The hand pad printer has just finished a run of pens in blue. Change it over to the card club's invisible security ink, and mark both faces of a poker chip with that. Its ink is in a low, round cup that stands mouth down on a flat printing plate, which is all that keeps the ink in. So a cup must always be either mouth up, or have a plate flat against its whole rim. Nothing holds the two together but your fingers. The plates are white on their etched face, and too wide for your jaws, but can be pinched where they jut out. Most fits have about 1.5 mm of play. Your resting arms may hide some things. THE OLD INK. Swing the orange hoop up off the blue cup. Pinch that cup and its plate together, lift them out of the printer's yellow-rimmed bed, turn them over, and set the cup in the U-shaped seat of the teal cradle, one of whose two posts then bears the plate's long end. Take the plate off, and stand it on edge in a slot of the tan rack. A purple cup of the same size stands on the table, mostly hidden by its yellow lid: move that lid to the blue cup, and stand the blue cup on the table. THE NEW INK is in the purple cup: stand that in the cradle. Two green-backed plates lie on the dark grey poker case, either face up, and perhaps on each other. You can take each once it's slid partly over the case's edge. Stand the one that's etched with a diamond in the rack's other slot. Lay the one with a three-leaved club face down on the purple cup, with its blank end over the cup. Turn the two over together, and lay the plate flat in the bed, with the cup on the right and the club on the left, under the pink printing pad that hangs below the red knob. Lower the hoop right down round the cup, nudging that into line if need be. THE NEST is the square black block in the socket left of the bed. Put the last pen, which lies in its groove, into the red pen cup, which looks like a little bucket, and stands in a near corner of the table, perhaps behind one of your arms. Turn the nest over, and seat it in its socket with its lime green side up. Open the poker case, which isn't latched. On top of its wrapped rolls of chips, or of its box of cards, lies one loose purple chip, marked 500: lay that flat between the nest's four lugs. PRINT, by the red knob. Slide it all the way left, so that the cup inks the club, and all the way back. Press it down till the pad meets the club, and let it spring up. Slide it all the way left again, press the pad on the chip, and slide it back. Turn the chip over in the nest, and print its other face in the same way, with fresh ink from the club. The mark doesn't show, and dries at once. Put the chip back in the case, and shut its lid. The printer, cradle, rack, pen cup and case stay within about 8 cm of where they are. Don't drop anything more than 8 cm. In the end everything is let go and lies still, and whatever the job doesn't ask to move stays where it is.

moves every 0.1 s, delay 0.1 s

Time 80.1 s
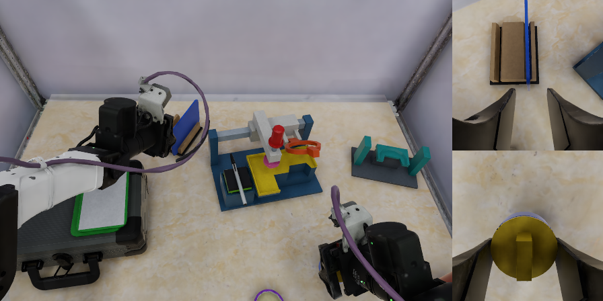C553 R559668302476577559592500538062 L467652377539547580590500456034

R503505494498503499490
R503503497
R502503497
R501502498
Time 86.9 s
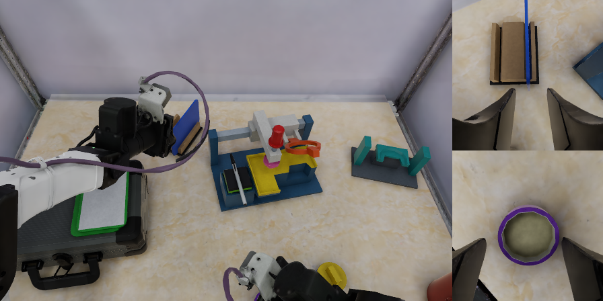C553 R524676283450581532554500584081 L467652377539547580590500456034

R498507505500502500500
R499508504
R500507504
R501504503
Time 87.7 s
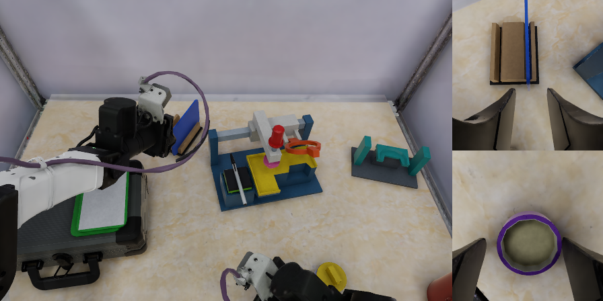C553 R523678284450580532553500585081 L467652377539547580590500456034

R502502502499501500460
R502502502499501500460
R501501501499501500460
R501501500499500499460
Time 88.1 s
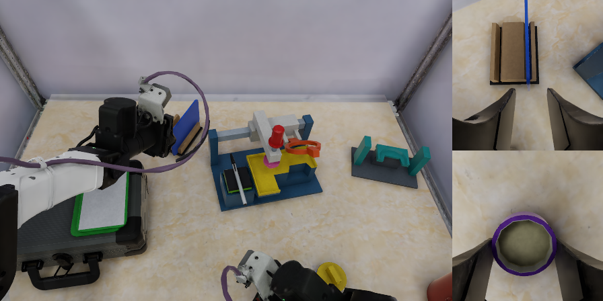C553 R523678285450580532554500584061 L467652377539547580590500456034

R501501499500500499460
R501501500500500499460
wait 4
R501496499
R500492499
R507478505499503499490
R514464512499505499490
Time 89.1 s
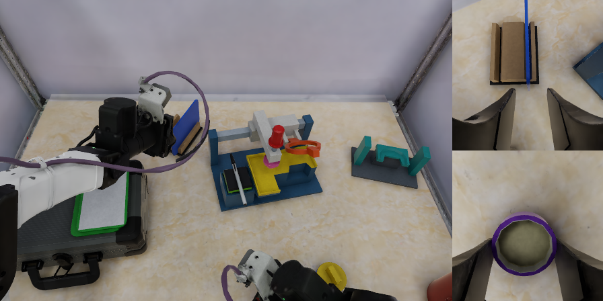C553 R524678285450581532555500584062 L467652377539547580590500456034

R530448529500512500490
R539437544502516502490
R552439552502519501490
R560445551500519499490
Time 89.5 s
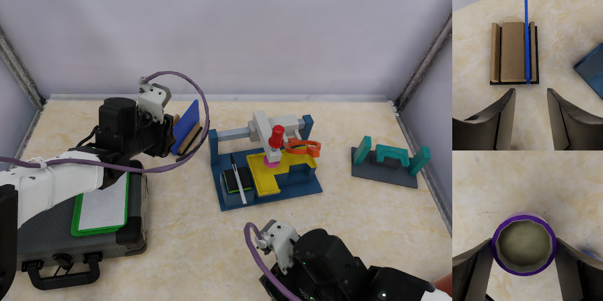C553 R533665296456580541568501573062 L467652377539547580590500456034

R562453549498518498490
R562456550498518499490
R560461553499518500490
R560464555500519500490
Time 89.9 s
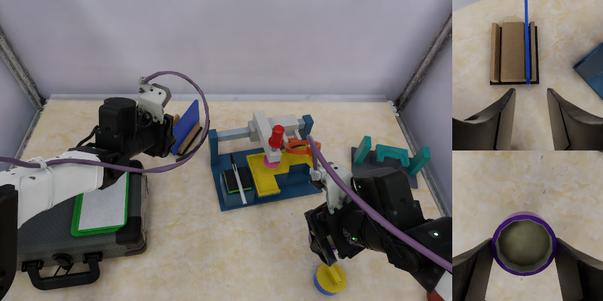C553 R555652315471581550586500550062 L467652377539547580590500456034

R560469558502520501490
R561471562503521501490
R563477565503522501490
R564481567504523500490
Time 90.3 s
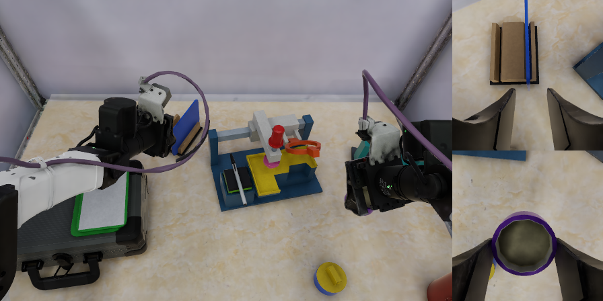C553 R576647334485583554597500526062 L467652377539547580590500456034

R564487568504525500490
R566492568505527500490
R566497569506528499490
R566501568507528498490
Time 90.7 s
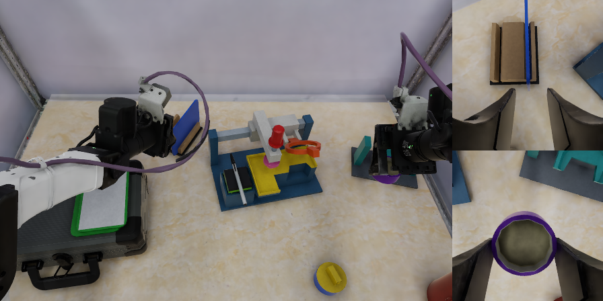C553 R596649353498584554600502502062 L467652377539547580590500456034

R551506554508523498490
R538509541508517497490
R521504525508511498490
R513497519508506497490
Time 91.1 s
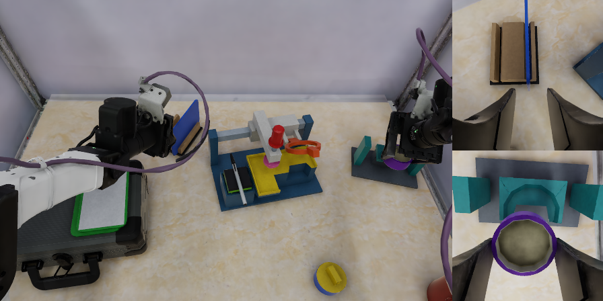C553 R610658366509585552598501481062 L467652377539547580590500456034

R509488516508504497490
R507485513507503497490
R506487509506503498490
R506487508505503498490
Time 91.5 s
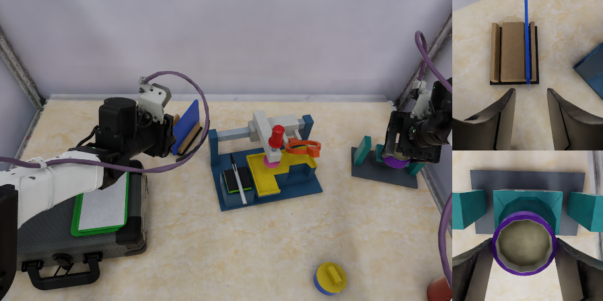C553 R611659369511583554598501479062 L467652377539547580590500456035

R505488508505502498490
R505488507504502498490
R505488506504502498490
R504489505504501498490
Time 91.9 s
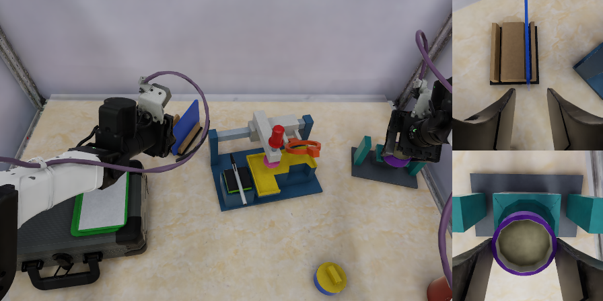C553 R612659370512583555597501477062 L467652377539547580590500456035

R503490505503501499490
R502490504503500499490
R501491503
R501492502
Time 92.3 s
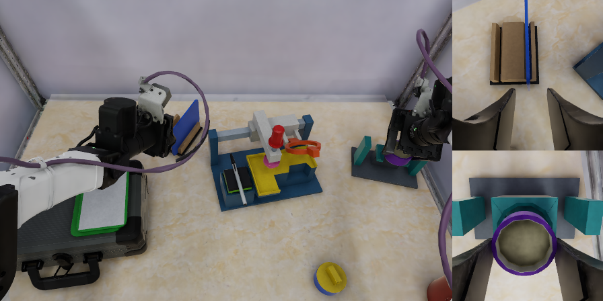C553 R612658370513582556597501476062 L467652377539547580590500456035

R501493502
R500493501
R500494501
R499495500
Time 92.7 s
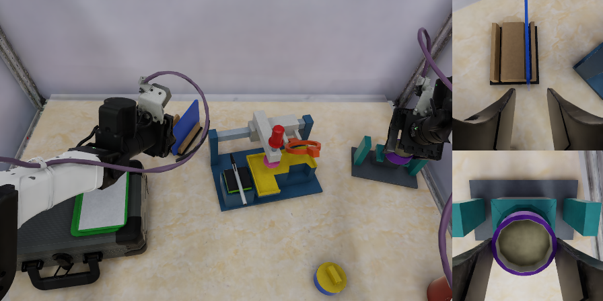C553 R613658371513581557597501476062 L467652377539547580590500456035

R499496500
R499496500
R499497500
hold
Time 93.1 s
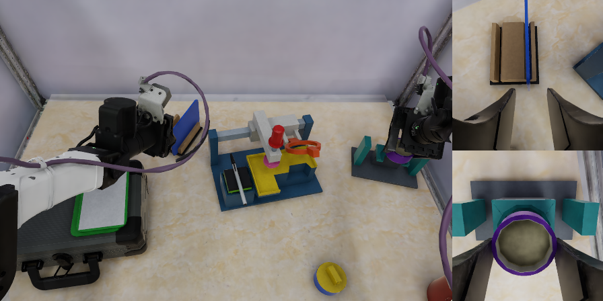C553 R613657371513581557597501476062 L467652377539547580590500456035

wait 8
R499505500
R499509499
R499513499
R498516498
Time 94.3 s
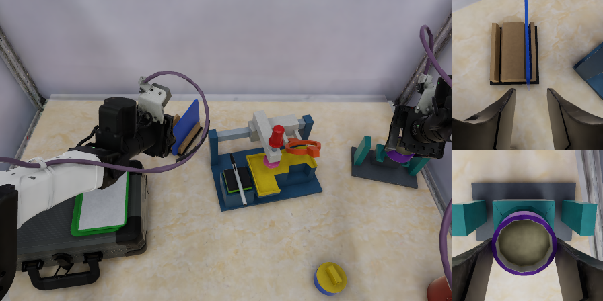C553 R613656371514580558597501476062 L467652377539547580590500456035

R497518496498500500490
R497518494
R497516494497500500490
R498514494497500500490
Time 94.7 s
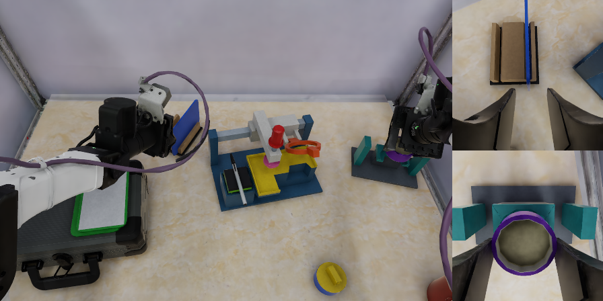C553 R613657372514579560597501476062 L467652377539547580590500456035

R498513494497500500490
R498513494497500500490
R498514493496500500490
R499515494496500500490
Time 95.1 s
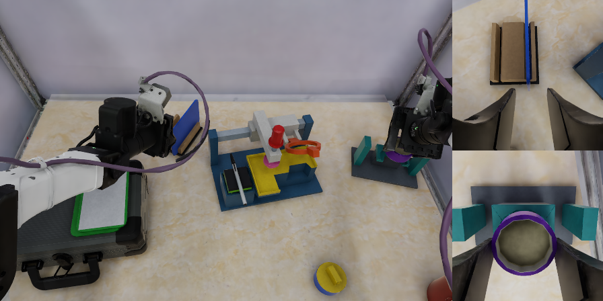C553 R613658372514579559597500476062 L467652377539547580590500456035

R500513496
R500513498
R500514498
R500513499
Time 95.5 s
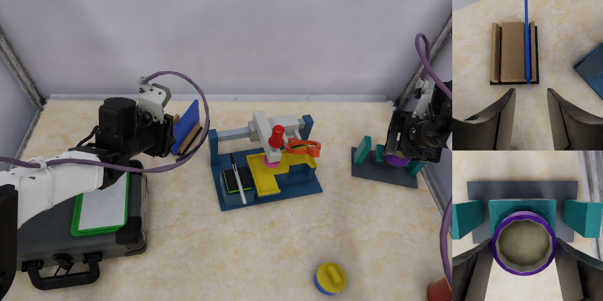C553 R613660371514580558597500476062 L467652377539547580590500456035

R501511499
R501509500
R501509500
R500510499
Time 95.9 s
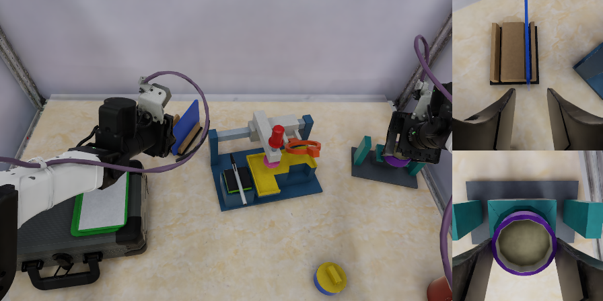C553 R613660371515580559597500476062 L467652377539547580590500456035

R500509499
R500510499
R500510499
R500509499
R500506498
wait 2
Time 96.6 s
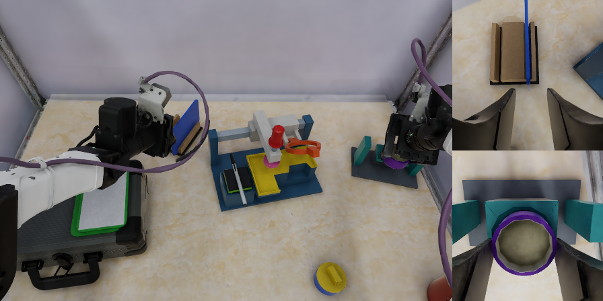C553 R613663371514581557597500476062 L467652377539547580590500456035

hold
R500500499500500500517 L496497496496496498500
R500500499500500500517 L492493492491492496500
R499493497500500500517 L481487482481482490506
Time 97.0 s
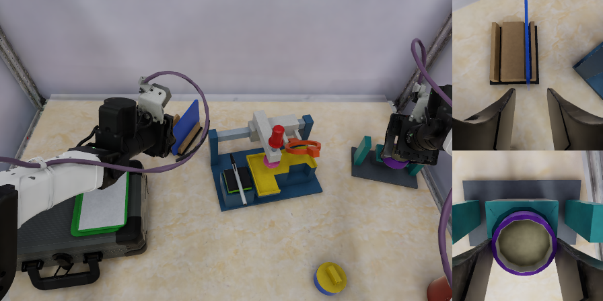C553 R613663371514581557597500476069 L467652376539548579590499457035

R498484496 L471478475473472485506
R496466490 L461474469467462481509
R493450483501498500500 L456477464463456480505
R478440469505488497500 L454489456460451480508
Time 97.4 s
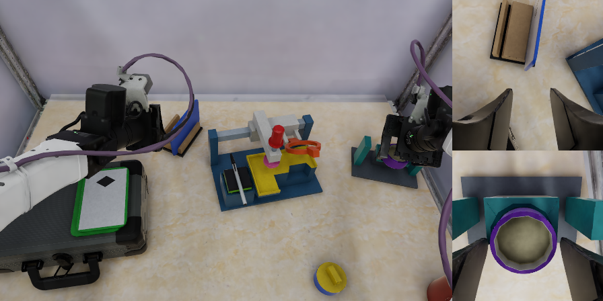C553 R613663369514582556597499476078 L460644371529558576596479479043

R465434461510479495500 L454501450458449481505
R443446450514465491493 L453509446458446483509
R424461447516454489493 L452509444459444485506
R411475452520446487490 L452507444463442489509
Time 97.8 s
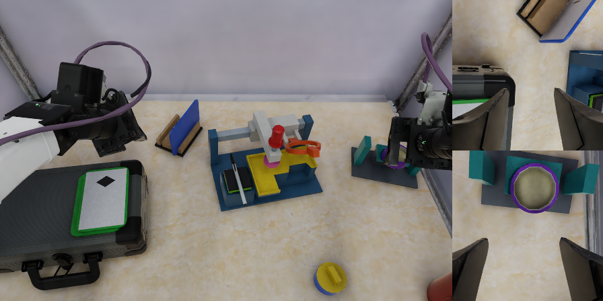C553 R604648355509577563600494493074 L449639360512578562587462532052

R407479459523442486494 L452506444465441491505
R406478468528442486492 L452510442467439495509
R404477474531442485495 L451512441468438498506
R401480479534443486492 L451516442469439502509
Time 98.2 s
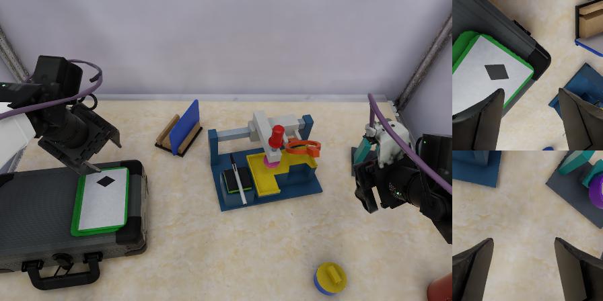C553 R577645338481566573588477543064 L436639347495592539552469580062

R399483481535445486495 L452518443471440505505
R398486487537447488492 L460519451475450507505
R398487491539450489495 L468520459478460507500
R398487498542453492492 L479517470483475507500
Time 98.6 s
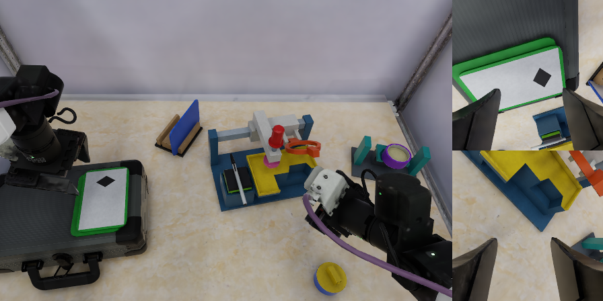C553 R546646328448550569548451572055 L425640335483598514503487599069

R397487502544454494495 L485514478486485506500
R396487508546457498492 L489512484489492505500
R395483511548458501495 L491511486490495505500
R395480514550459505493 L491511487490497504500
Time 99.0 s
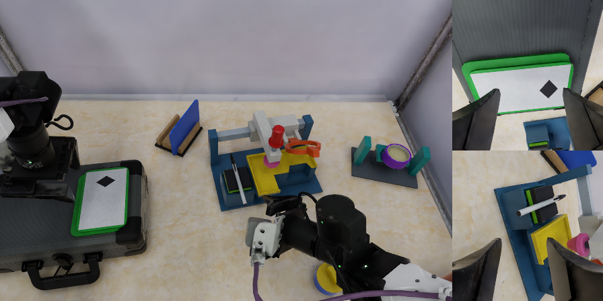C553 R516653326424539552508426567046 L423641332481598507489491599069

R393473518552459509500 L491511487490498504500
R392463525553461514494 L492510489491498504500
R395463525551463515500 L495506492494499503500
R416467516542469514500 L497501495497500502500
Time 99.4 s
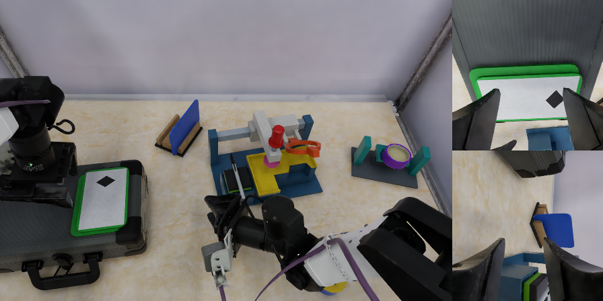C553 R487660331408524532488407535039 L421644330478598499487498599069

R436473509533475511500 L499498498
R463476499521483508500 L501498500
R478479495513489506500 L501498501
R487483493507492504500 L501499502
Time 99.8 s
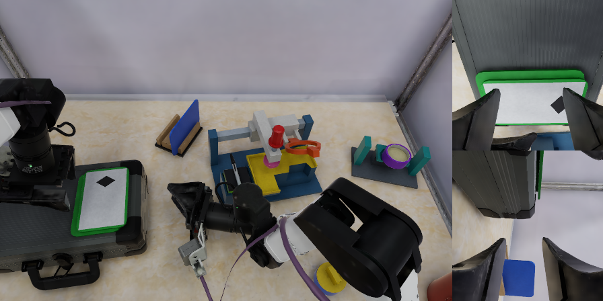C553 R470657336402509518492400505038 L421644328477597496486500599069

R489486494504494504500 L501499502
R489488495503495503500 L501499502
R490489496502495503500 L501499502
R491491497502496502500
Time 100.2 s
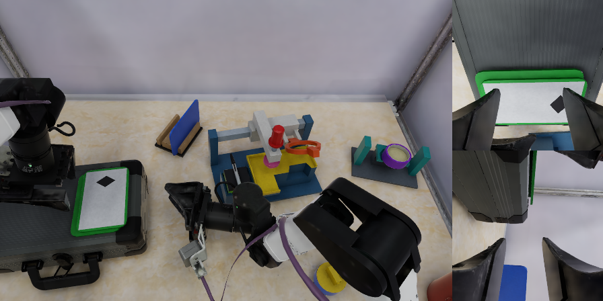C553 R469655335401507515493400500038 L421644328477597497486500599069

R494495498
R498500499
R500502499
R500503500
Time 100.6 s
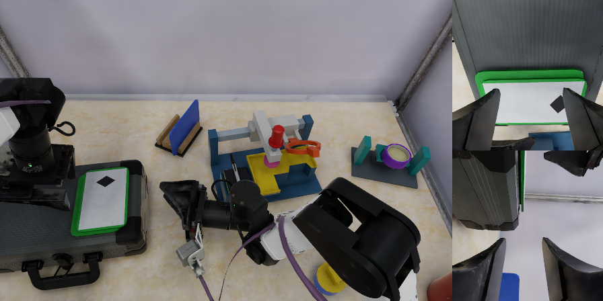C553 R467652334401504511495400498038 L421644329477597497486500599069

R500502501
R500502501
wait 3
L501503500
L502507500
L501512500500499499500
L501515499
L501518497
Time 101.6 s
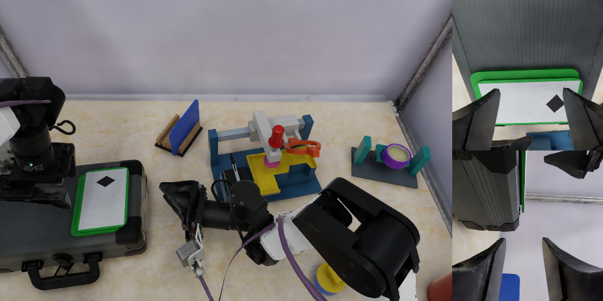C553 R467652334401505511495400498038 L421645330476597499486498599069

L501518496
L500517496
L500517496
L500517496
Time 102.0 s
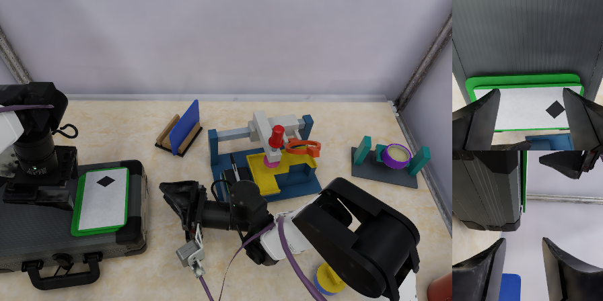C553 R467653334401505511495400499038 L421647330476597499486497599069

L500516495497499499500
L500514494497499499500
L500512494497499499500
L500511494496499499500
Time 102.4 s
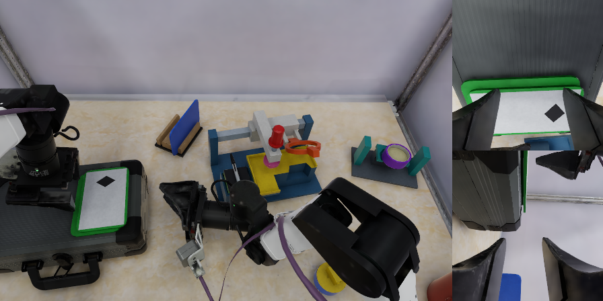C553 R467653334401505511495400499038 L421649331476597500486497599069

L500510493496499499500
L500510493496499499500
L500510493496499499500
L500507495497499499500
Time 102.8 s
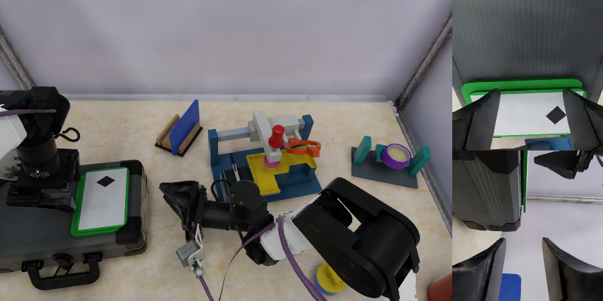C553 R467653334401505511495400499038 L421650330477597499486498599069

L500504498
L501502499
hold
hold
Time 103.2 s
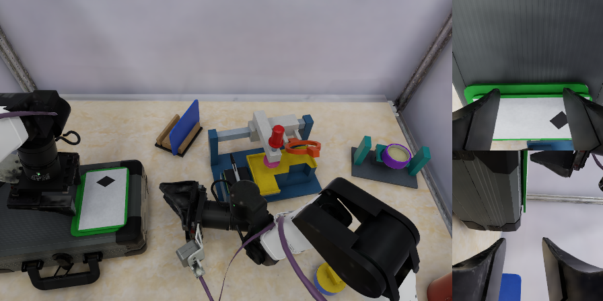C553 R467653334401505511495400499038 L421652329477597497486500599069

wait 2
R498500501 L500500500
R495501502500500501500 L500501500
R488502503500500503500 L500503500
R482504503499499503500 L500505500
R479504503499499504500 L500505501
R479499503499499505500 L500505501
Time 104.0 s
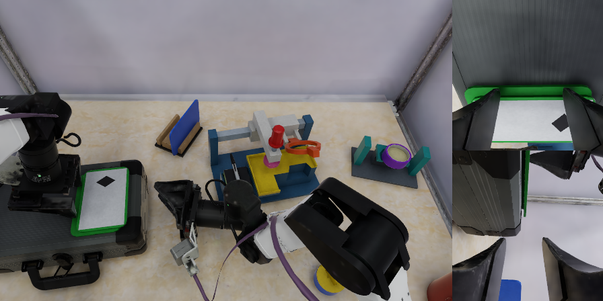C553 R463654335401504511496400498038 L421653329477597496486501599069

R484496504500500505500 L500504502
R488496504500500505500 L500504501
R495497503499500504500 L500504501
R498497502499500503500 L500504501
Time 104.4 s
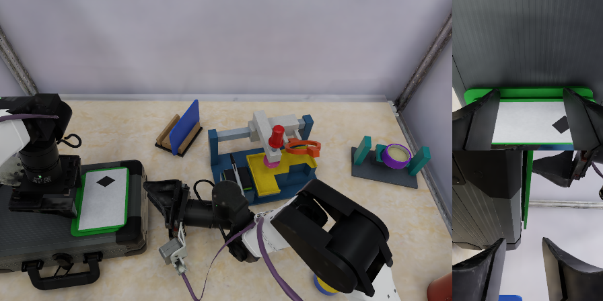C553 R457654336400501509499400498038 L421653329477597496486501599069

R501497500 L502504501
R501496500 L503504502
R501496500 L508504502
R501496500 L512504503
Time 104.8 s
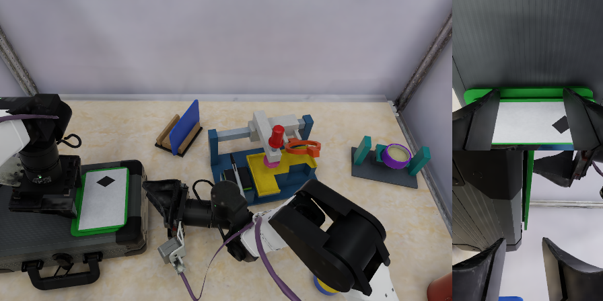C553 R457654336400500509500400498038 L421653329478597496485500599069

R501497500 L515504503
L518504504
L521504504
L523504504
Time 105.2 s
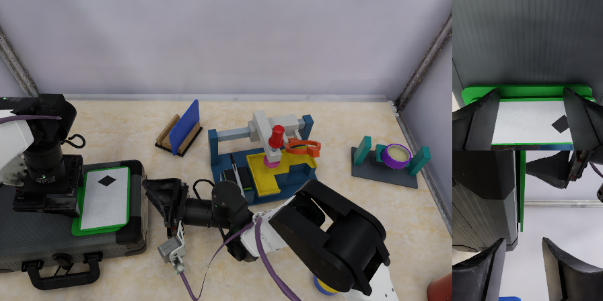C553 R457653336400498509502400498038 L422653329476597497484499599069

R500503500 L525504504
R501503500 L526504505
R500503500 L526504505
L525504505499499497500
